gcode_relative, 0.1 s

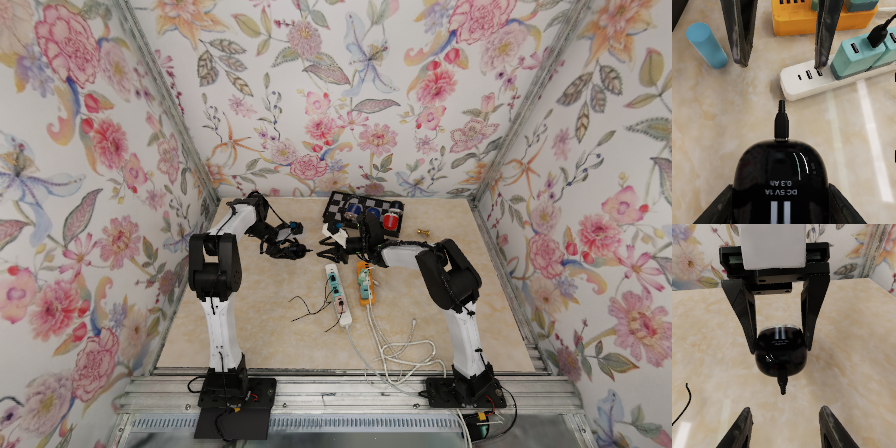R 401 89 122, 12 95 -30, 99 -13 -3, 45. L 408 182 103, -4 -67 -74, -100 7 -1, 57. Camera -137 34 890, 64 1 -77, 0 -100 -1

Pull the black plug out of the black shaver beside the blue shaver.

T1 G91 G1 X-0.1 Y0.0 Z-0.4 A0.0 B0.0 C0.0 S43.8
T2 G91 G1 X-0.1 Y0.1 Z0.6 A0.0 B0.0 C0.0 S46.8
